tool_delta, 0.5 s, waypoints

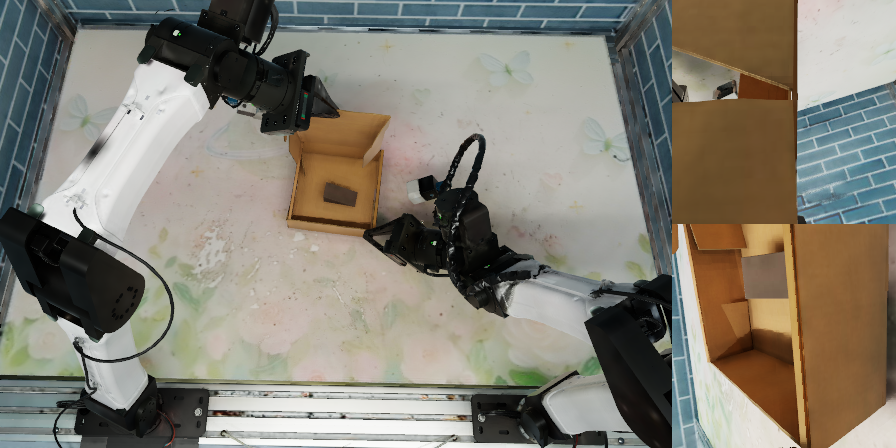R 61 780 278, -77 53 36, 54 84 -9, 0. L -5 594 393, 72 69 10, 12 -26 96, 2. Camera 839, 0 93 36, 100 0 0

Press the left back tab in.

R493489487500499496500 L500500501500500500498
